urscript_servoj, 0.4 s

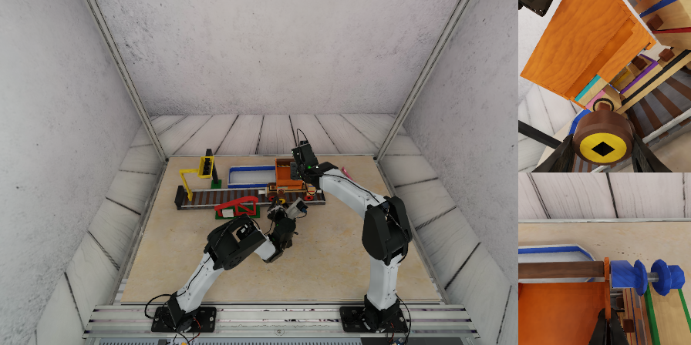R joints 28 114 96 -28 21 18, 507 -110 180, 74 -2 -67, 0 -100 3, 4. L joints -54 131 60 68 -56 44, 402 -24 97, 100 2 -3, -1 -69 -73, 51. Camera -125 54 880, 66 1 -75, 0 -100 -1
servoj([0.4861, 1.9878, 1.6706, -0.4811, 0.3645, 0.3112]) # right
rq_move(245) # right
servoj([-0.9502, 2.2948, 1.0545, 1.1795, -0.9729, 0.7610]) # left
rq_move(113) # left

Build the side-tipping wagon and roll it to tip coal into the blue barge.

servoj([0.4860, 1.9939, 1.6696, -0.4880, 0.3638, 0.3099]) # right
rq_move(255) # right
servoj([-0.9840, 2.2790, 1.0170, 1.2222, -0.9993, 0.7582]) # left
rq_move(226) # left
